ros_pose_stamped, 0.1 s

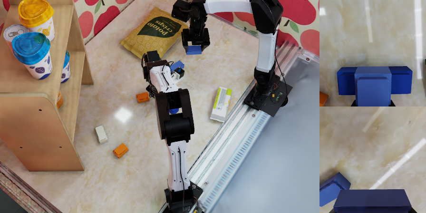R 317 -258 84, 0 1 -100, -77 -64 0, 63. L 276 6 57, -5 -24 -97, -99 13 2, 31. Camera -135 607 1170, 31 -43 -85, -80 -59 1
right_pose: {position: {x: 0.3170, y: -0.2576, z: 0.0842}, orientation: {x: -0.906, y: 0.424, z: 0.003, w: 0.002}}
right_gripper: {position: 0.0629}
left_pose: {position: {x: 0.2762, y: 0.0063, z: 0.0571}, orientation: {x: 0.656, y: -0.745, z: 0.074, w: 0.098}}
left_gripper: {position: 0.0307}

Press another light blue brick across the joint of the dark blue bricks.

right_pose: {position: {x: 0.3168, y: -0.2575, z: 0.0844}, orientation: {x: -0.906, y: 0.424, z: 0.003, w: 0.002}}
right_gripper: {position: 0.0504}
left_pose: {position: {x: 0.2728, y: 0.0040, z: 0.0489}, orientation: {x: 0.658, y: -0.743, z: 0.074, w: 0.096}}
left_gripper: {position: 0.0185}
